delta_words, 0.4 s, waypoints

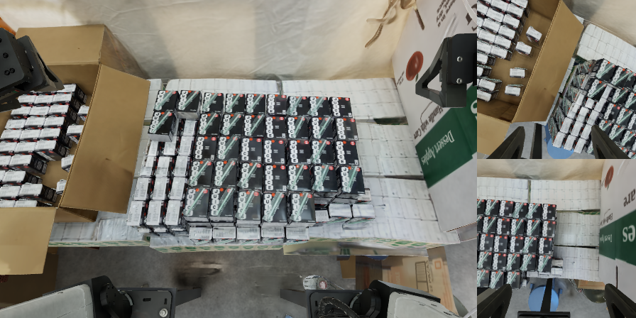R 273 241 214, 1 88 48, 100 -2 1, 94. L -303 293 251, -2 91 41, 91 -15 38, 66. Camera 631, -1 90 43, 100 1 0

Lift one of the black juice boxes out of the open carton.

L left 48 down 55 away 24 tipnear 1 ccw 29 tipright 11 close 8
